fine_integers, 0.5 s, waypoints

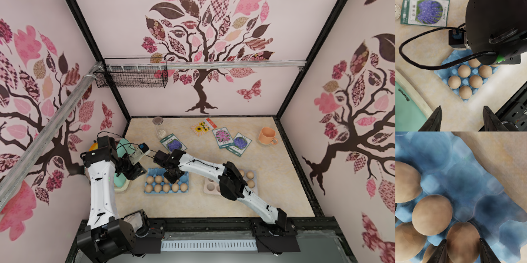R 237 171 54, 12 12 -99, 72 -69 0, 37. L 209 307 220, 33 -33 -88, -70 -71 0, 49. Camera -131 43 888, 64 0 -77, -1 -100 -1
23686,17132,5441,-28203,-11994,-2374,3709,20928,30653,22006,26620,-10927,6673,4947

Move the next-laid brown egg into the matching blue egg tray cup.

23644,17028,6345,-28111,-11951,-2552,4882,20964,30582,22002,26606,-10907,6642,4853
